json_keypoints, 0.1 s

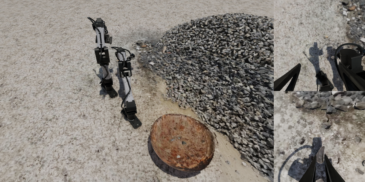R 298 306 56, 52 6 -85, 7 -100 -4, 18. L 136 429 315, 29 38 -88, 78 -62 0, 92. Camera -350 -758 1087, 38 54 -75, 82 -57 0
{"right": {"points": [235.3, 298.6, 158.3, 296.9, 325.3, 57.1, 299.4, 287.4, 55.8]}, "left": {"points": [101.3, 383.7, 420.6, 180.3, 394.0, 314.9, 92.7, 463.4, 315.3]}}

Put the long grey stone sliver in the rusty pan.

{"right": {"points": [233.1, 297.2, 181.7, 297.6, 324.7, 82.8, 299.8, 291.8, 80.7]}}
